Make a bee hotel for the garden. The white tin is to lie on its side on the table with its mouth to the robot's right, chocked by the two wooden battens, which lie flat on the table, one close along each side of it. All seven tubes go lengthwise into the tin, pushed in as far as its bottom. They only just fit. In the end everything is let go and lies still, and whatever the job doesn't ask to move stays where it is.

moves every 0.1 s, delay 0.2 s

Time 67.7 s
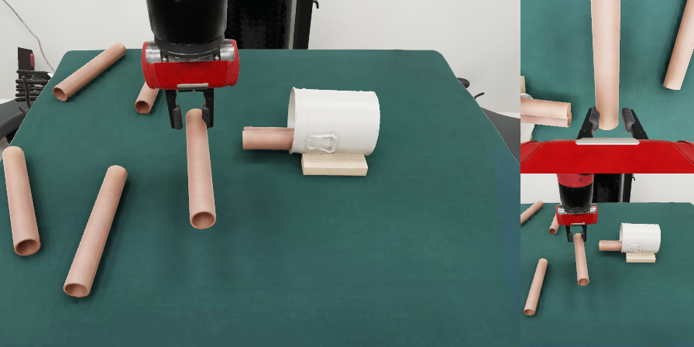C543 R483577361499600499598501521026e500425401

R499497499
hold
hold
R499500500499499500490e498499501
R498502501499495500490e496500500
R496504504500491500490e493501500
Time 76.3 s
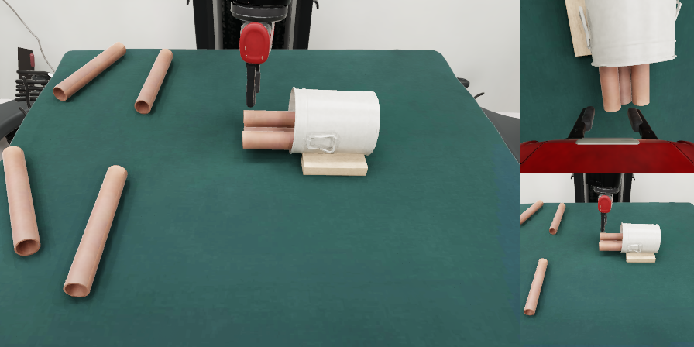C543 R504583382499598482511518598041e507420405

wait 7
R495500503500503500500e497500500
R483503510501511499500e486501499
R467506523503521497500e470503497
R452510536505531496500e454505497
R442510543505538496500e442507499
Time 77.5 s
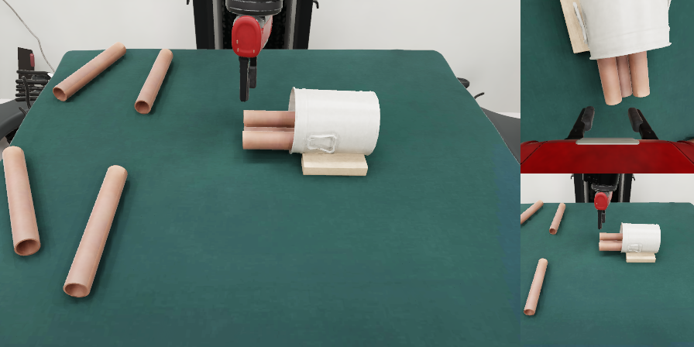C543 R499584385499598483527517595041e500419405

R440511554506544495500e433508502
R441510560506546495500e428508507
R445509561506547496500e427509511
R454507563506545496500e429509515
R464505560506542496500e435508518
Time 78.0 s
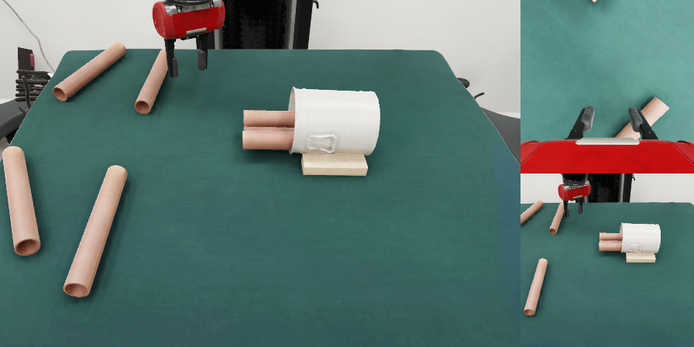C543 R472588408497600492587507549041e473422407

R472503551505535497500e445507518
R480502540504527498500e458506516
R488502526503516499500e473504510
R495501512501507499500e488502505
R500501505
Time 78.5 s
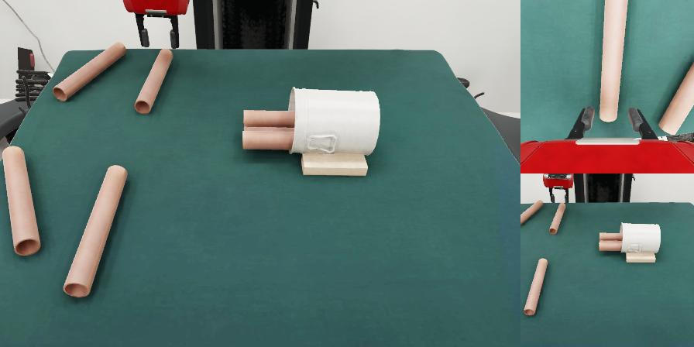C543 R460589429499600500600501496041e450424414

R497501500
R498501501
R499500502
R499500502
hold
hold
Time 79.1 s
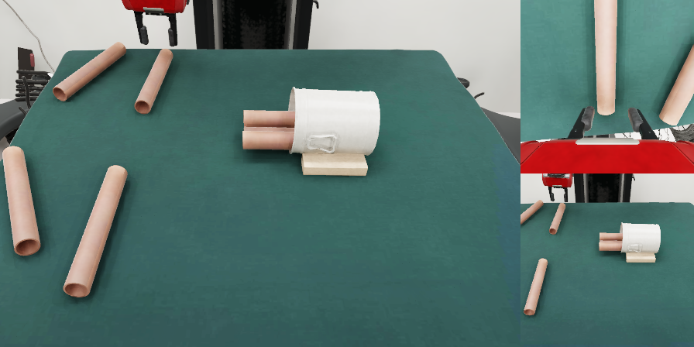C543 R460590430500600500600500495041e447425415

hold
R501505499
R502509498
R502511498
R502511498
R502511499
R502511499
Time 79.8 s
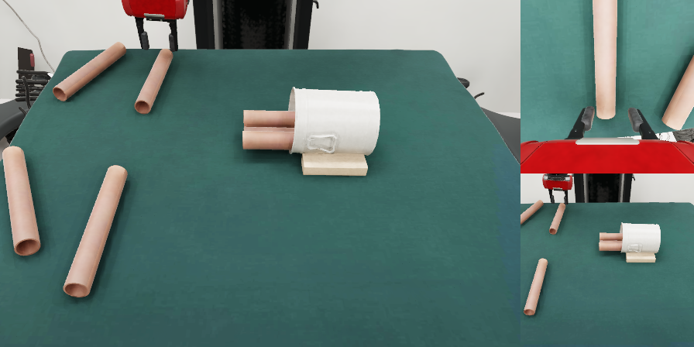C543 R460593430500600500600500494041e446429413

R502511499
R501512499
R502507499500500500473
R502503499500500500473
R501500498500500500485
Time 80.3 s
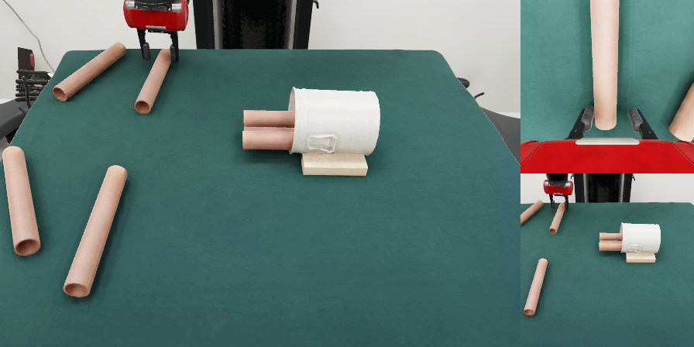C543 R460598430500600500600500494030e445434411

R501500499500500500489
R501500499500500500489
R501500499500499500489
R501488499
R501476499
R492461487500495500490
R484452477500490500490
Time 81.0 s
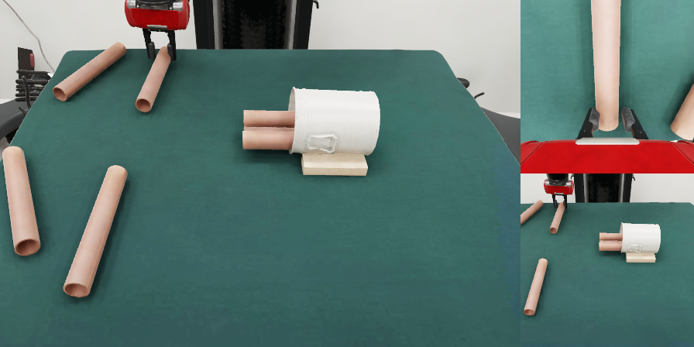C543 R461594430501600501600500494026e448429413

R474451462498485502490
R471456456498481502490
R480474468498488502490
R491490485498497502490
hold
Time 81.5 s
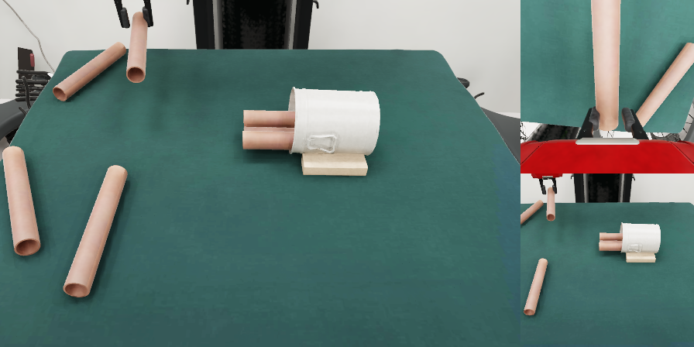C543 R452575417500600502599499517026e459410420

hold
hold
R501500498500497500490e499500501
R502502491500492499490e502503497
R501505478499484499490e507507491
R505509472500479499490e512511485
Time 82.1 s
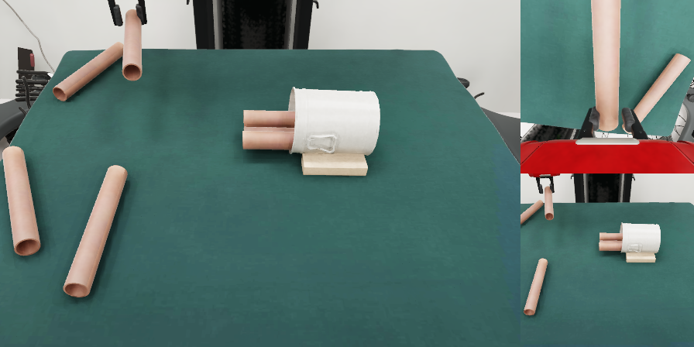C543 R452575416501600502597499524026e462410419

R510512465501473499490e517515481
R514514457501467499490e521518478
R518515452501464499490e525520477
R522515451501463499490e528521477
R525515451501463499490e530521478
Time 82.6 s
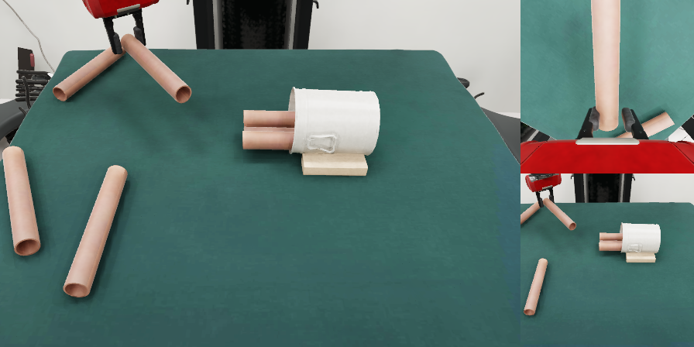C543 R456580399502600505572495569026e469416412

R527515453501464499490e531521479
R528514457501467499490e531521481
R528512463502471499490e529519484
R526510469502476499490e524516488
R520508476500482499490e519512491
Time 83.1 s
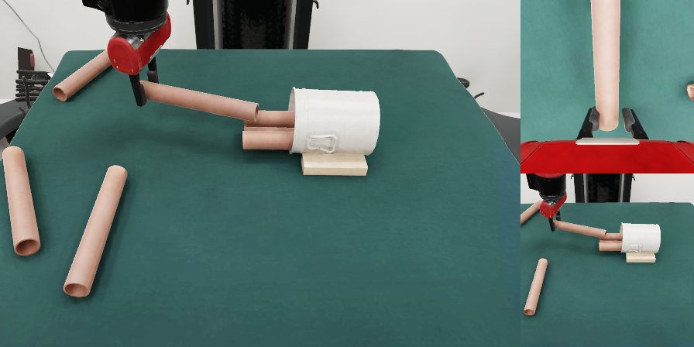C543 R468586378500600509518491598026e482424403

R513505486500489500490e512507495
R505502496500496500490e505503498
R502501497
hold
hold
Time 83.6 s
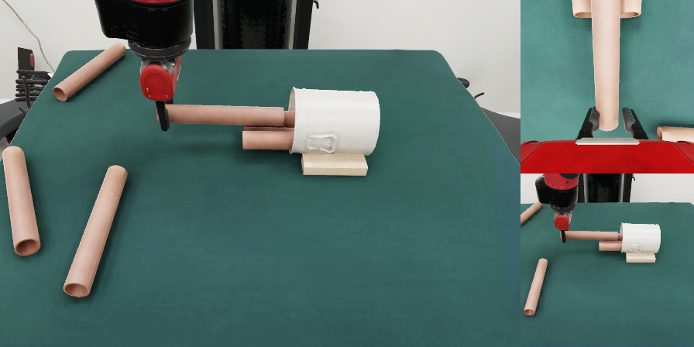C543 R473588371499600509500491600026e488428400

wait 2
R504499499500500501490
R508497498
R513497497
R515498498
R516499500
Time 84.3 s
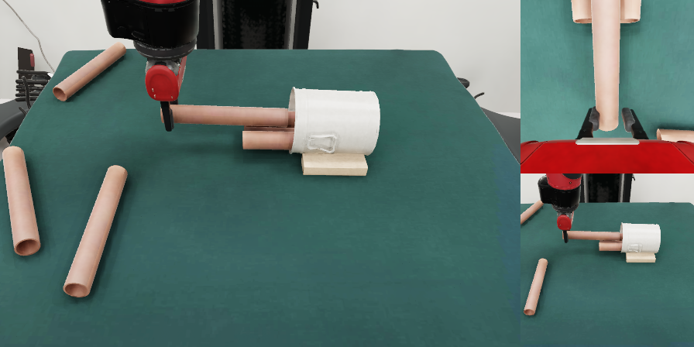C543 R476587371498600509500491600026e491428400

R516500500
R515499500
R515499500
R516499500
R516500499
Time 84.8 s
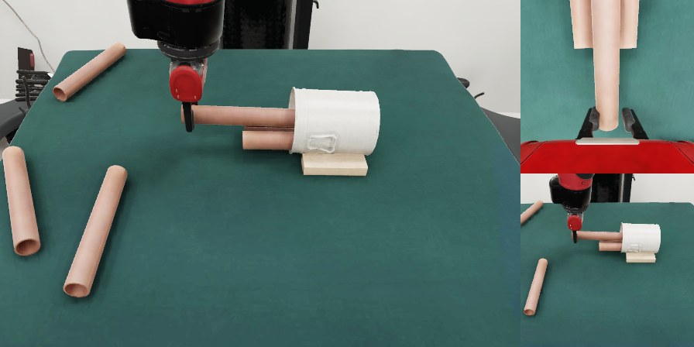C543 R483587371498600509500491600026e497428400

R516500500
R515500500
R515500501
R515500500
R510500501
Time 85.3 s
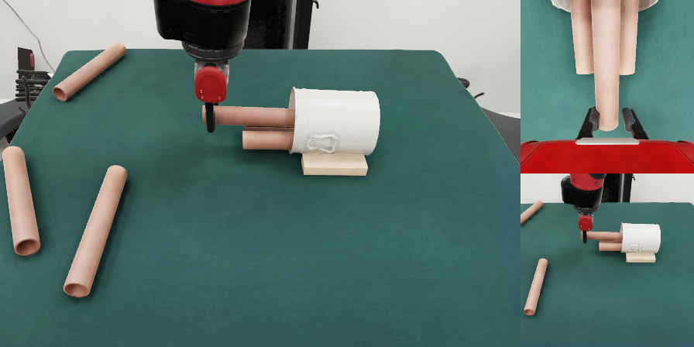C543 R491587371498600509500491600026e502428400

R509500500
R509500501
R510500500
R510500501
R509501500
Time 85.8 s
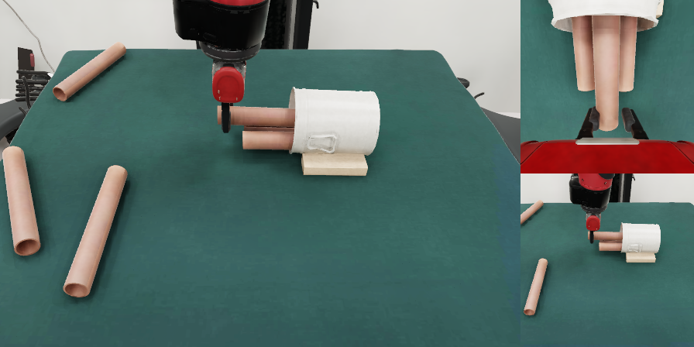C543 R495587371498600509500491600026e506428400

R508501501
R507501500
R504500500
R504501500
R504501500500500501490
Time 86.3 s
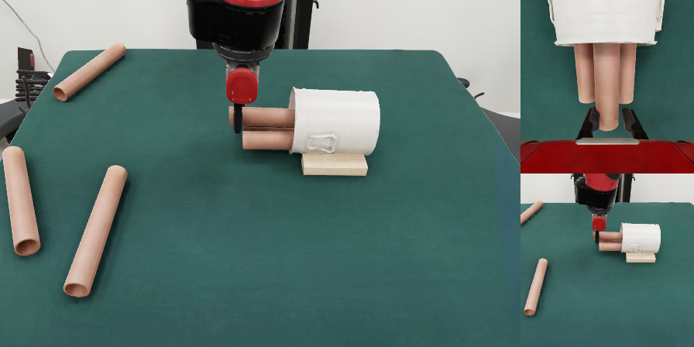C543 R499588371498600509500491600026e509428400

R505501500
R505501499
R504501500
hold
R502500500
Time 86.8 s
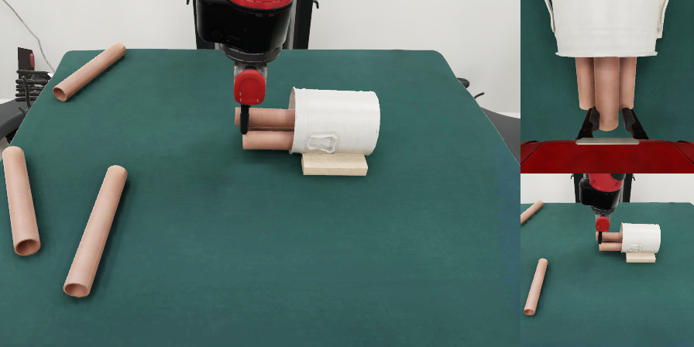C543 R501588371498600509500491600026e512428400

R503500500500501501490
R504501500
R504501499
R504501499
R502500499
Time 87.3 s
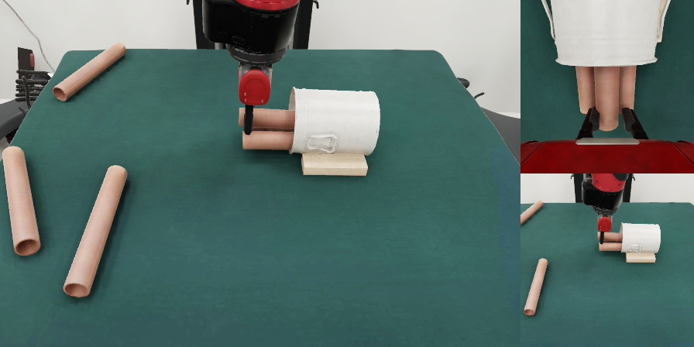C543 R502588371497600509500491600026e514429400

R502500500
R503500500
R504500500
R503500500
hold
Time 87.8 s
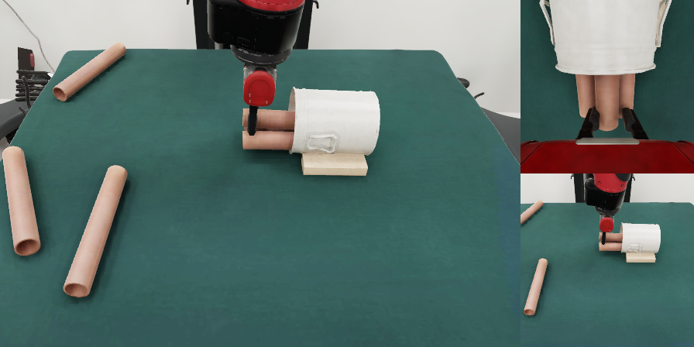C543 R504588371497600509500491600026e515429400

hold
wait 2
R500500500500500500514
R500500500500500500508
hold
hold
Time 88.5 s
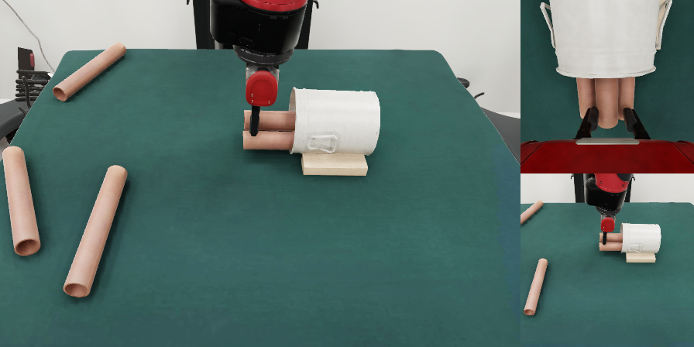C543 R504588371497600509500491600035e515429400

hold
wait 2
R499489499
R499478498
R497474491499505501509
R496476487499510501509
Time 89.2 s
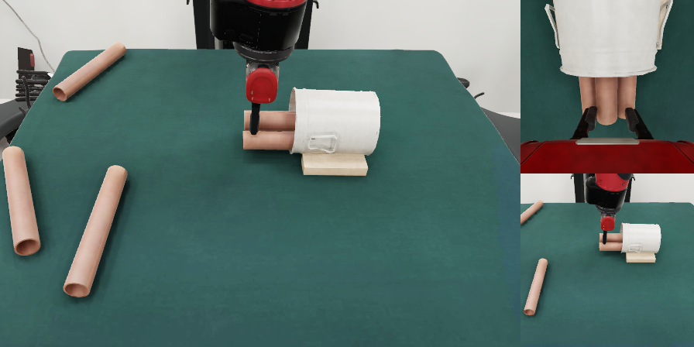C543 R504585371497599510501491600034e516427401

R497485490499506500505
R498494495
hold
hold
hold
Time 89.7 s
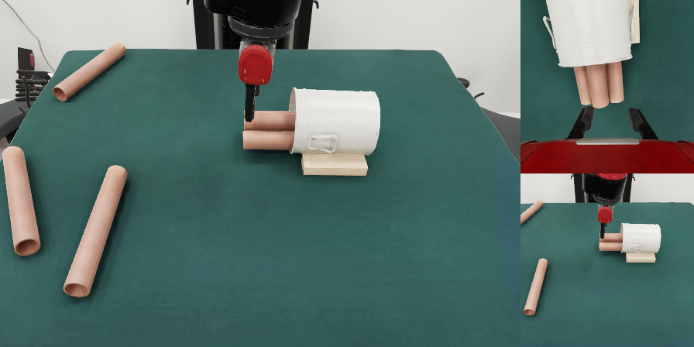C543 R503579368497600509510491599041e516423404

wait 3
R499500498500501500500e500501500
R493502495499507501500e496503498
R485504490499515501500e490506495
R477506486499521501500e484510492
R470508482498527501500e479513491
R464510481498530501500e475515490
R458511481498533501500e472517489
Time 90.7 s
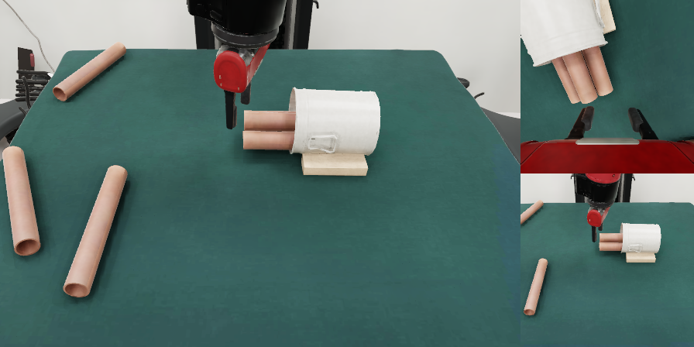C543 R496580362498600507539494592041e511426402

R455512480497536501500e470519490
R453512482498537501500e468519491
R452512484498536501500e468520492
R453512485498534501500e469519493
R455511489499532501500e471518494
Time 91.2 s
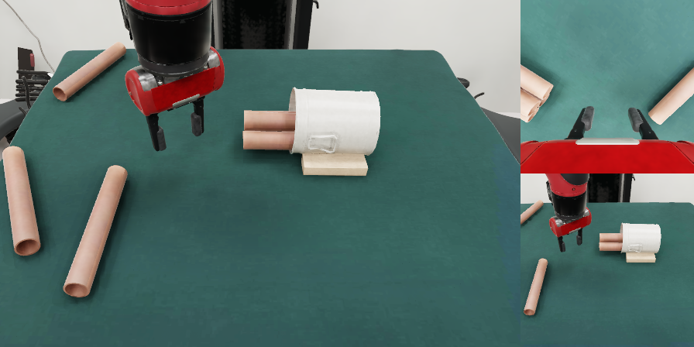C543 R476585352500600502587499549041e498434397

R460510491499528500500e474516496
R466509493499523500500e478514497
R474507497500517500500e484511498
R484505498500510500500e490507499
R492502500500504500500e496503500
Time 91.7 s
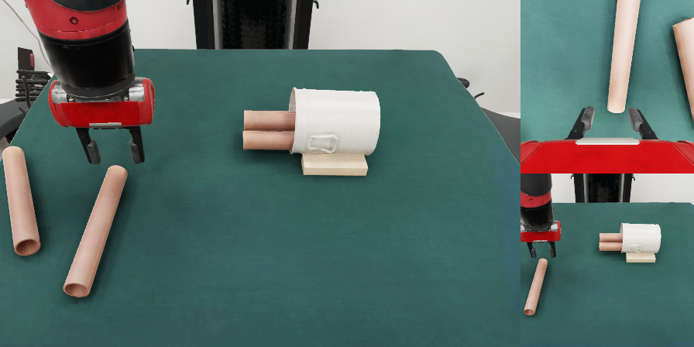C543 R459589347500600500600500504041e487440395

R497501501
R498501501
R499501501
R499501501
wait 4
R500504500
R501509500
R501511500
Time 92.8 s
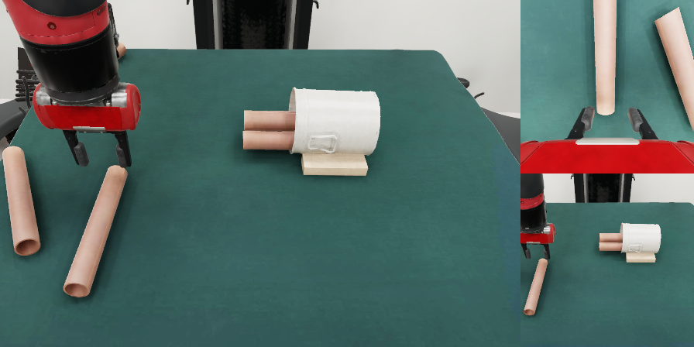C543 R457590347500600500600500501041e485442395

R501512500
R501511500
R502512500
R502512499
R502512499
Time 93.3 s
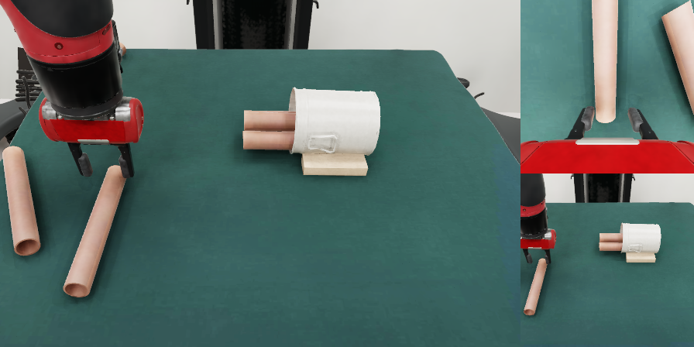C543 R457595347500600500600500501041e485446394

R502507500500500500473
R501503500500500500473
R501500499499500500485
R501500499499500500489
R501500500500500500489
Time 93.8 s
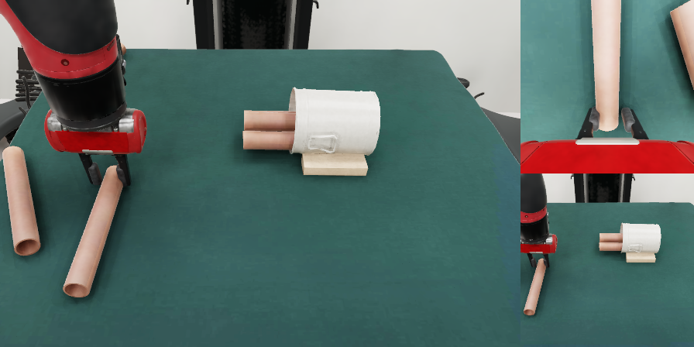C543 R458598347500600500600500501026e484448393

R501500500500500500489
R501488500
R501476499
R499471503500495500490
R499474508501490499490
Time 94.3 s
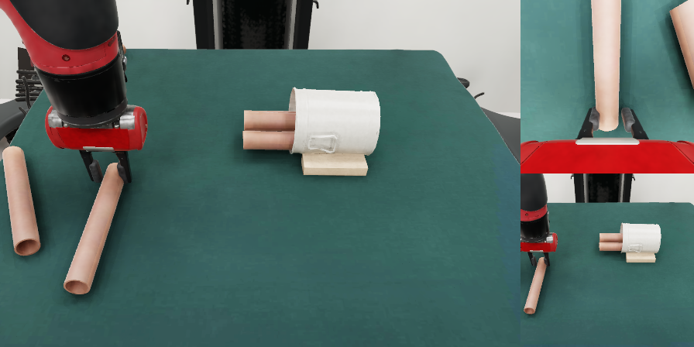C543 R458594347500600500600500500026e484446394

R499485507501494499490
R498493501
hold
hold
hold
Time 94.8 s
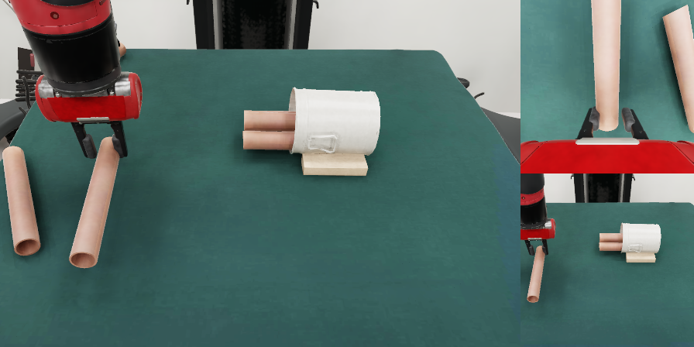C543 R458588349501600501600499509026e484439396

hold
R500500500500498500490e500500500
R502500502501494499490e501500500
R505500504502490499490e502500500
R508501505503485499490e504500499
R511500505503479498490e506500499
R514500505503476497490e508500499
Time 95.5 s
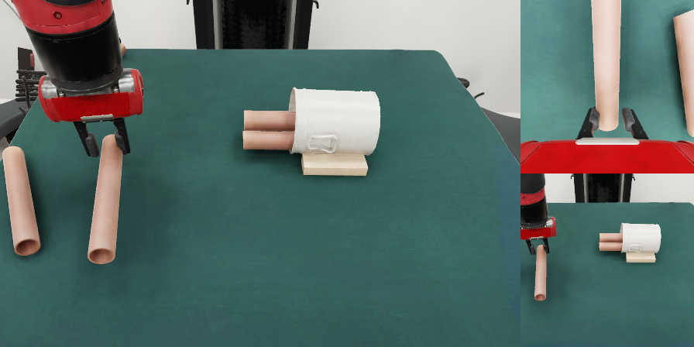C543 R459588351502600504597497524026e485439396

R514501509504474497490e508500499
R515500510505472497490e509500499
R515500510505470497490e509501499
R515499508505469496490e510500499
R515499509505470495490e510501499
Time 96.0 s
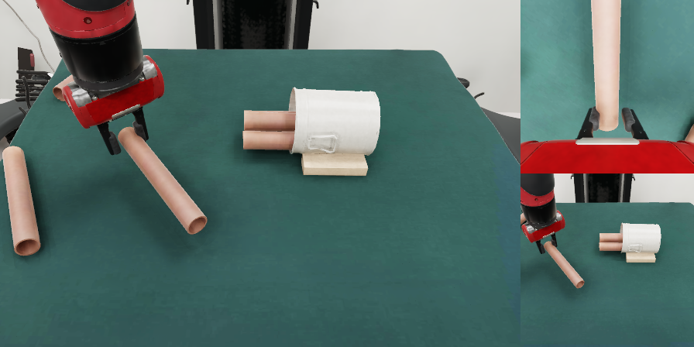C543 R465588356503599514573488568026e488439396

R513499508505471495490e510501499
R512499510506472495490e509501499
R511499508505473495490e509501499
R510499507504476495490e508500499
R509499507504480496490e507500499
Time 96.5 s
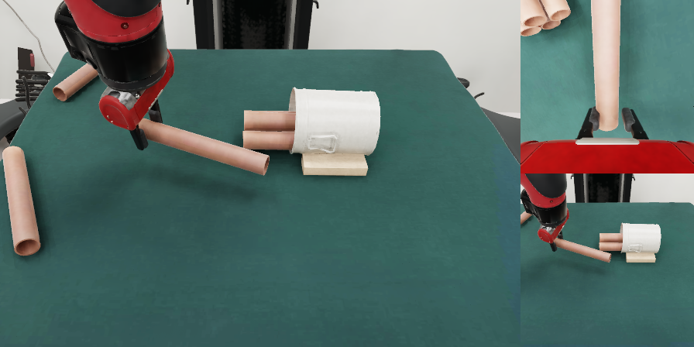C543 R470587362502597525525475594026e491439395

R507499506504483496490e506500499
R506499503503487497490e505500500
R504500501501493499490e504500500
R503500500e503500500
hold
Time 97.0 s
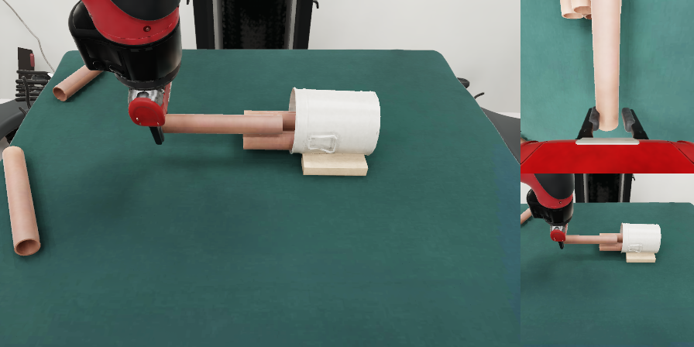C543 R473587364500595531498469595026e493439395

hold
hold
hold
hold
hold
hold
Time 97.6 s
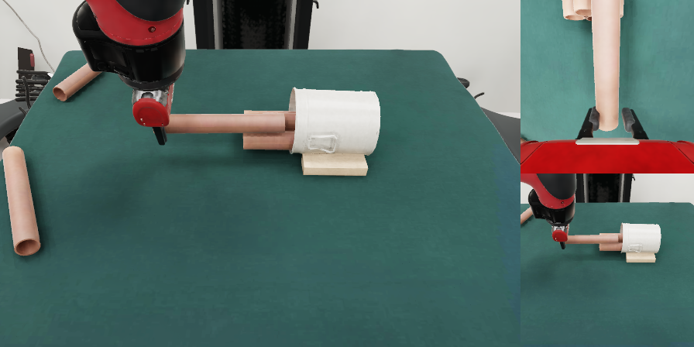C543 R473587364500595531497469595026e495439395

hold
R505500500502501501490
R510500500503501501490
R515501498
R516501500
R516501501
R516500501
R516500499
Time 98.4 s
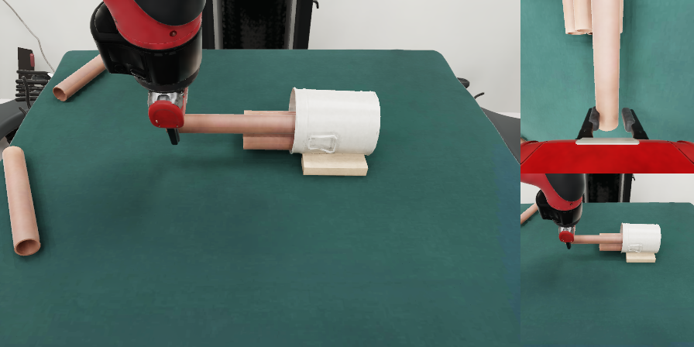C543 R479587365499594533498467594026e499440395

R517500499
R518500500
R518500500
R517500499
R517500499
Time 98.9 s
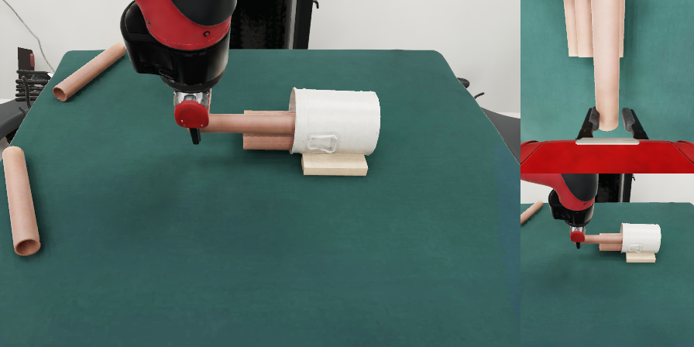C543 R486586365499594533498467594026e503439395

R517500500
R517500500
R512500499
R511500499
R511500499
